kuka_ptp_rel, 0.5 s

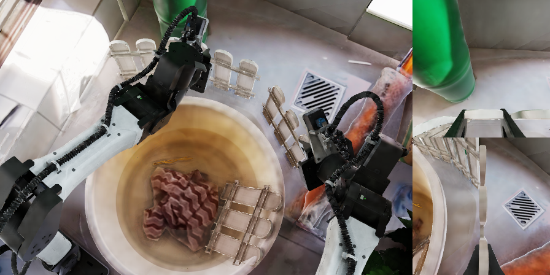R joints 8 115 101 -46 -35 -46, 471 -58 174, 32 63 -71, 89 -45 1, 7. L joints -4 101 71 -5 -15 -10, 506 231 175, 81 20 -55, 25 -97 1, 38. Camera 198 -18 1016, 19 14 -97, 59 -81 0

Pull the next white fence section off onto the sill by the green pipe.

R: PTP_REL {A1 1.12, A2 -8.05, A3 -4.25, A4 2.28, A5 1.41, A6 -5.78}
R: GRIP(0.0)
L: PTP_REL {A1 0.16, A2 -0.10, A3 -0.03, A4 -0.05, A5 0.16, A6 -0.14}
L: GRIP(25.6)
